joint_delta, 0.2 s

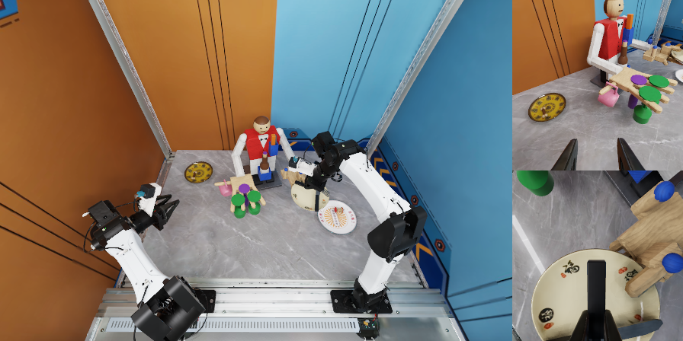R joints 21 104 109 -78 -11 -43, 356 -138 224, 18 27 -95, 90 -43 5, 13. L joints 48 59 56 -58 73 63, 251 341 285, 80 -54 -26, -57 -82 -4, 36. Camera -123 55 885, 64 1 -77, 0 -100 -1

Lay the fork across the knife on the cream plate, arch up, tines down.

R500504481510493451487 L504494493494514492501
